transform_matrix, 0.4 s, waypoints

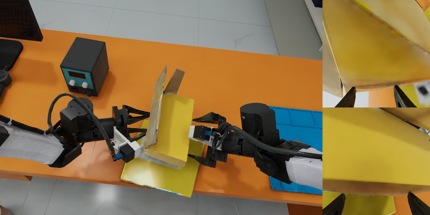R 328 -121 100, 36 76 -54, 91 -14 40, 92. L 359 16 107, 30 -94 -14, -33 4 -94, 55. Camera 1 1 705, 57 -4 -82, 4 -100 7
right matrix: -0.227 0.905 0.358 0.328 0.635 -0.141 0.759 -0.121 0.738 0.400 -0.543 0.100; gripper: 0.092
left matrix: -0.894 -0.331 0.303 0.359 -0.333 0.038 -0.942 0.016 0.301 -0.943 -0.145 0.107; gripper: 0.055

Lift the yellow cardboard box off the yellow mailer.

right matrix: -0.400 0.894 0.201 0.385 0.488 0.021 0.873 -0.075 0.776 0.447 -0.445 0.136
left matrix: -0.902 -0.308 0.303 0.398 -0.321 0.008 -0.947 0.016 0.289 -0.951 -0.106 0.123; gripper: 0.054
